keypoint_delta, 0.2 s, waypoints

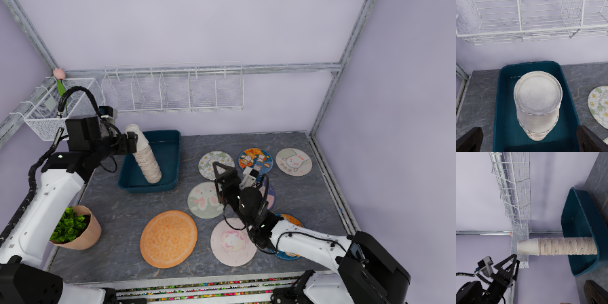R -36 564 395, -56 1 83, 1 100 -1, 93. L -357 502 500, 0 51 86, 100 0 0, 85. Camera 818, 0 76 66, 100 0 0

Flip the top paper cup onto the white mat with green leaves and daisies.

R499500499500501500501501500 L500511530495498500505498500
